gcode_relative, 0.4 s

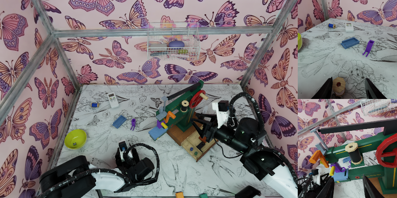R 254 -103 320, 67 73 -13, 65 -67 -36, 44. L 243 200 79, 90 31 -30, 34 -94 3, 53. Camera -108 70 880, 64 1 -77, 0 -100 -2

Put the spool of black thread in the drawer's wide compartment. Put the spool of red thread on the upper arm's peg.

T1 G91 G1 X6.8 Y0.2 Z6.5 A-7.2 B-8.2 C-1.8 S45.2
T2 G91 G1 X-0.1 Y-0.5 Z-6.9 A-0.2 B-0.3 C-0.1 S53.7
